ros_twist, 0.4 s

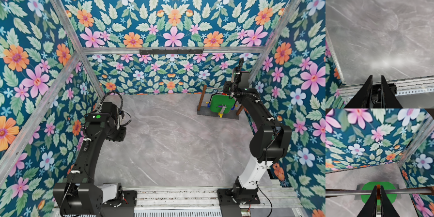R 551 -345 274, 83 -17 -54, -19 -98 2, 8. L 251 294 205, 25 -4 -97, -17 -98 0, 18. Camera -114 71 888, 63 0 -78, -2 -100 -1

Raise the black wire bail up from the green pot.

right_twist: {linear: {x: -0.002, y: 0.000, z: -0.011}, angular: {x: 0.00, y: -0.01, z: 0.00}}
right_gripper: {position: 0.000}
left_twist: {linear: {x: 0.000, y: 0.000, z: 0.000}, angular: {x: 0.00, y: 0.00, z: 0.00}}
left_gripper: {position: 0.018}
